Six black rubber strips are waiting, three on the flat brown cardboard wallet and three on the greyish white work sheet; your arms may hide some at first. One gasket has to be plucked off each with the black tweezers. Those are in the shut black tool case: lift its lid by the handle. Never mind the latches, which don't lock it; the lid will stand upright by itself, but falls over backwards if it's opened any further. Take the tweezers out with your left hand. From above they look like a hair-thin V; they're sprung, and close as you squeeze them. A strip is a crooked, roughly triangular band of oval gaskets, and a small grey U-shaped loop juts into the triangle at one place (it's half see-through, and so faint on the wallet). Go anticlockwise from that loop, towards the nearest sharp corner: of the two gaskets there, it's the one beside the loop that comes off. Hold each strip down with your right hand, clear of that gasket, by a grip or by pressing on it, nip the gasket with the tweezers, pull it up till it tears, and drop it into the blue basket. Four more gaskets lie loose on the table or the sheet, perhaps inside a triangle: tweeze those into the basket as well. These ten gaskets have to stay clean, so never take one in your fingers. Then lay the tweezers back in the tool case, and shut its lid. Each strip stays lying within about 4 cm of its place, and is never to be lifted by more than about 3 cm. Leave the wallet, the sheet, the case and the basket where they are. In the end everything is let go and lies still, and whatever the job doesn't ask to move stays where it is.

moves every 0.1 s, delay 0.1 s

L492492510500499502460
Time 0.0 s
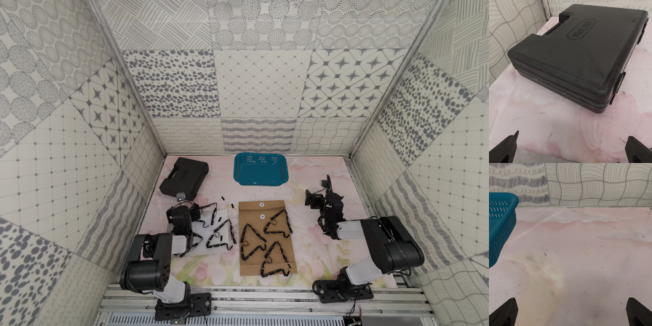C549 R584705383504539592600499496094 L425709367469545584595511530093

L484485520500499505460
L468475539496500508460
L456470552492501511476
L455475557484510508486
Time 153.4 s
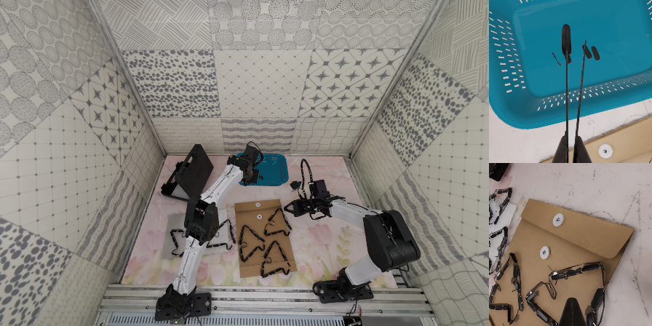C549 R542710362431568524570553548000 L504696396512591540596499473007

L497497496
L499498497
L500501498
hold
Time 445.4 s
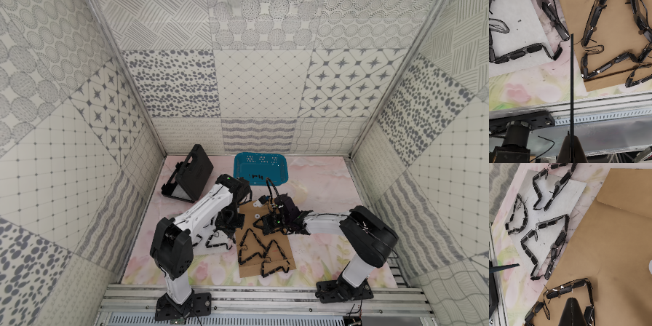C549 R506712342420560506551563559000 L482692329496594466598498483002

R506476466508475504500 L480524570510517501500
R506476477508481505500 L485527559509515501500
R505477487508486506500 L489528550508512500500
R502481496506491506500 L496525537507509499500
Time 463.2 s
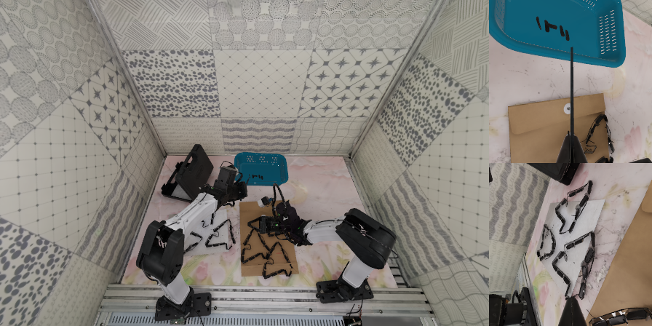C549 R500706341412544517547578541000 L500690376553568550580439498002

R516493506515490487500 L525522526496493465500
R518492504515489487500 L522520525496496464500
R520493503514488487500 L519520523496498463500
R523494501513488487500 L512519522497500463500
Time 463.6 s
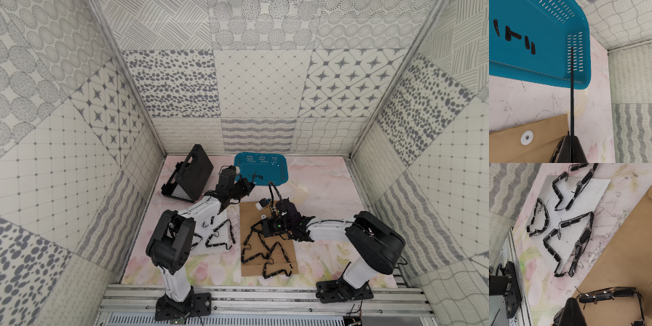C549 R503707336416554506547568556000 L508691384572544554552415500002

R525495501512487487500 L506518521498501463500
R527495500511488488500 L496518519499501466500
R528495501510488489500 L488518517500501469500
R525500503507492490500 L484520512500501476500
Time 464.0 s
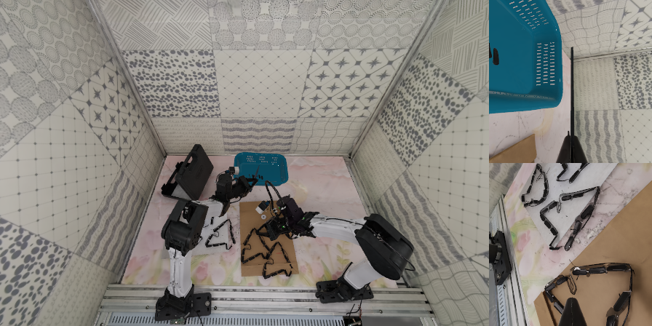C549 R509708331422562495543560568000 L509694392583514554519402497002

R522505506504495491500 L483523507499501482500
R516504509504499494500 L487522502497501490500
R511500513504502496500 L492520500496500495500
R506497516505503497500 L494521500494500498500
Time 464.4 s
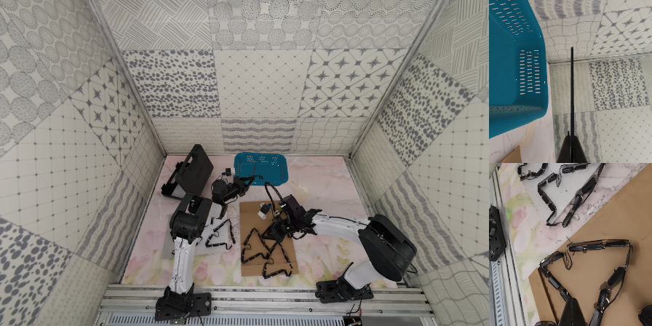C549 R513710328426567488540557571000 L506693394584498554503400492002

R505496518505505498500 L495526500493499500500
R504496519505505498500 L495531501491499502500
R504495520505505498500 L494533501491499502500
R503496517505505498500 L495532501491499503500
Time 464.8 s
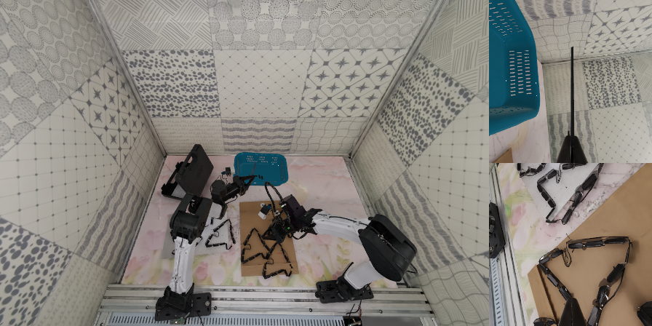C549 R513710329426567489541557572000 L506694394585496553501400491002

R503499512504504498500 L495526501492499502500
R503501506502503498500 L497515499495499502500
R502501504 L499508499497500501500
R501500502 L500504499
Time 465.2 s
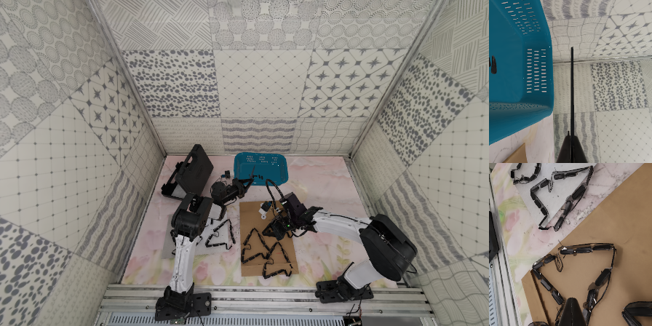C549 R514709332428569493544554572000 L505700394584501554503400497002

hold
hold
hold
hold
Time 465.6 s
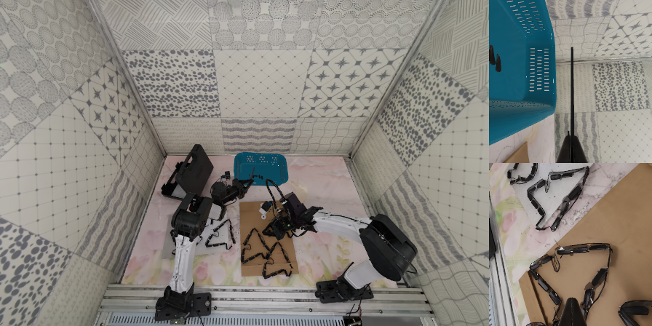C549 R514710332428569494544553572000 L505700394584502554503400498002

hold
hold
hold
hold
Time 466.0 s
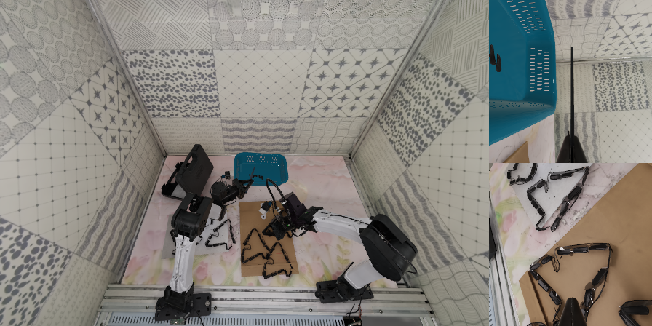C549 R514710332428569494545554572000 L505700394584502554503400498002

L500500500500500500514
L500500500500500500507
hold
hold
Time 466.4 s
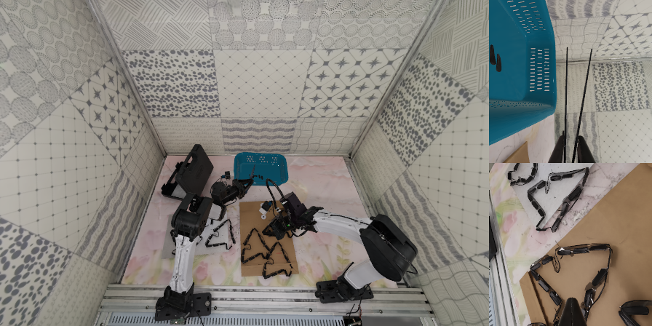C549 R514709332428569494545553572000 L505700394584502554503400498008

hold
hold
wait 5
L500491500504499504500
L499483500507499509500
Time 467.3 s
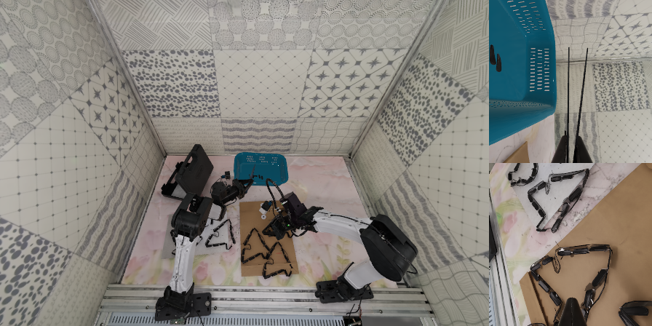C549 R514709332428569494545553572000 L505700394584502554504400498008

L499482500510498518500
L499477501513497524500
L499476502515497530500
L498484503515496534500
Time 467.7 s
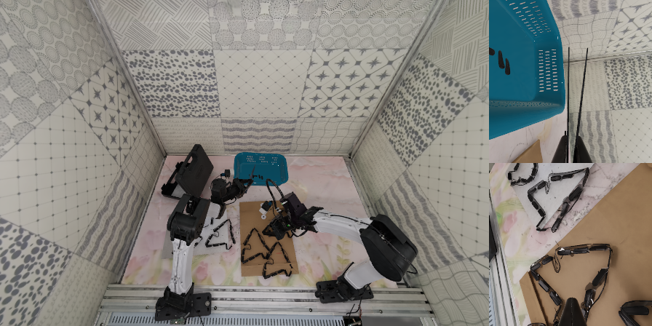C549 R514709332428569494545553572000 L504697394582514555523403491008

L500490502514496536500
L501492502514496538500
L499490503515496538500
L496487504515496539500
